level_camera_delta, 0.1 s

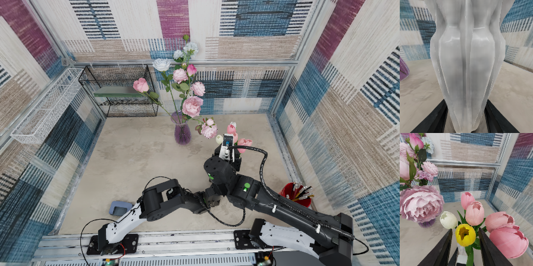R 104 551 367, 20 18 96, 98 -6 -19, 43. L 118 795 403, 34 5 94, 94 0 -34, 54. Camera 857, 0 79 62, 100 1 0

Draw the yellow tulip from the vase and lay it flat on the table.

R500512507500499501499 L499502500500500501489
